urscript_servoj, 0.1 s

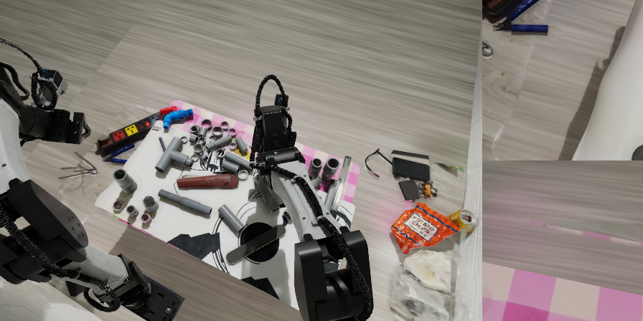R joints 39 128 101 -16 16 16, 497 108 111, 71 22 -67, 28 -96 -2, 30. L joints 59 94 88 -64 15 36, 226 525 207, 40 15 -91, 35 -93 0, 93. Camera 57 -16 813, 41 21 -89, 45 -89 0
servoj([0.6725, 2.2402, 1.7576, -0.2822, 0.2756, 0.2775]) # right
rq_move(174) # right
servoj([1.0346, 1.6379, 1.5436, -1.1243, 0.2613, 0.6242]) # left
rq_move(1) # left

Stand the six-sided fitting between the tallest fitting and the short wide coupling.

servoj([0.8099, 2.1171, 1.6666, -0.2735, 0.1908, 0.1823]) # right
rq_move(255) # right
rq_move(0) # left
